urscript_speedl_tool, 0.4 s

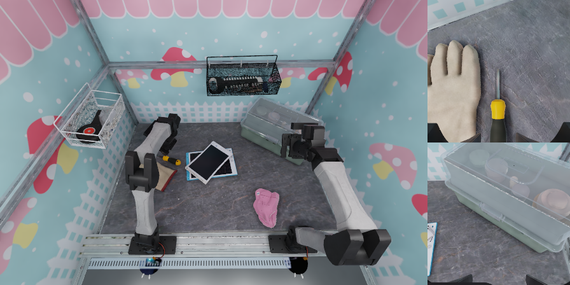R 345 657 456, 2 67 74, 100 -1 -2, 74. L -254 784 552, -49 85 18, 37 2 93, 46. Camera 886, 0 79 62, 100 0 0

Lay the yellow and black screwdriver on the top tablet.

speedl(in_tool([0.000, 0.000, 0.000, 0.00, 0.00, 0.00]), a=5) # right
rq_move(2) # right
speedl(in_tool([-0.079, -0.004, 0.064, -0.01, -0.01, 0.00]), a=5) # left
rq_move(68) # left
